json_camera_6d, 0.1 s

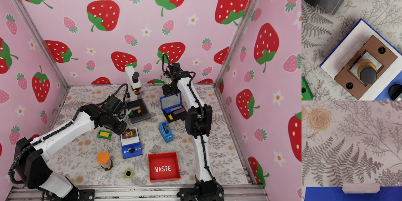R 116 -51 1019, -17 27 95, 93 -28 25, 61. L -155 137 828, 20 35 92, 81 46 -35, 46. Camera 884, -1 -64 -77
{"right": {"position": [0.116, -0.051, 1.019], "rotation": [-0.330, -0.922, 0.201, 0.928, -0.278, 0.248], "gripper": 0.061}, "left": {"position": [-0.155, 0.137, 0.828], "rotation": [0.546, -0.816, 0.189, 0.813, 0.461, -0.355], "gripper": 0.046}}

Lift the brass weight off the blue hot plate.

{"right": {"position": [0.118, -0.069, 1.004], "rotation": [-0.328, -0.934, 0.139, 0.928, -0.291, 0.233], "gripper": 0.062}, "left": {"position": [-0.147, 0.144, 0.821], "rotation": [0.586, -0.779, 0.223, 0.785, 0.477, -0.394], "gripper": 0.046}}
